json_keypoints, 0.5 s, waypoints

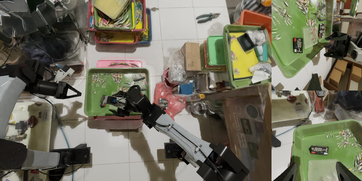R 268 61 109, 18 84 -52, 98 -22 -2, 70. L 311 208 160, -14 -81 -58, -9 -57 82, 0. Camera 217 -33 726, 17 -4 -98, -5 -100 3
{"right": {"points": [246.8, -39.5, 170.9, 223.9, 70.6, 109.4, 311.7, 51.1, 107.7]}, "left": {"points": [328.0, 304.8, 229.4, 310.0, 202.4, 168.6, 311.7, 213.8, 152.2]}}

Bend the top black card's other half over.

{"done": true}
